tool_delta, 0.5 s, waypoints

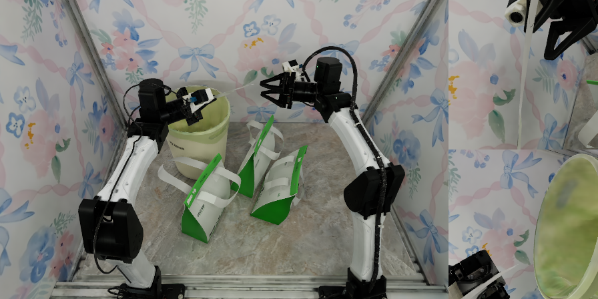R 128 492 653, -96 11 27, 18 96 22, 47. L -37 485 595, 84 7 54, 37 65 -66, 0. Camera 899, 0 77 64, 100 0 0

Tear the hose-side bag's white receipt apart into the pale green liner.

R472500557510485519499 L485493451506501554499
